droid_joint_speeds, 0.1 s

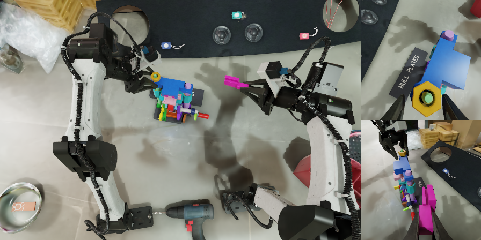R joints -24 78 71 -51 -65 -55, 328 -211 295, 57 74 -36, 79 -62 -1, 16. L joints -7 127 133 -87 46 73, 427 57 239, 2 -73 -68, -99 -8 7, 49. Camera 87 17 829, 30 -5 -95, -15 -99 0

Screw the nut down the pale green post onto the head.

[0.00, 0.00, 0.00, 0.00, 0.00, 0.00, 1.00, -0.15, -0.51, -0.63, 0.94, -0.76, -1.41, 0.47]
